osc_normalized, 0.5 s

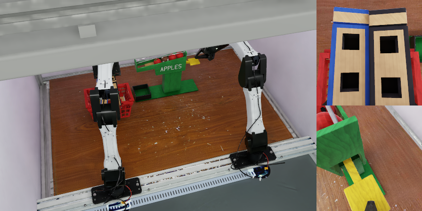R 510 -211 203, 34 62 -71, 87 -49 -1, 0. L 453 252 231, 44 3 -90, -1 -100 -4, 69. Camera -598 311 1164, 65 -19 -74, -27 -96 1

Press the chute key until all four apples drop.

[0.000, 0.000, 0.000, 0.000, 0.000, 0.000, 1.00, 0.003, 0.000, -0.001, 0.000, -0.003, 0.004, -0.30]
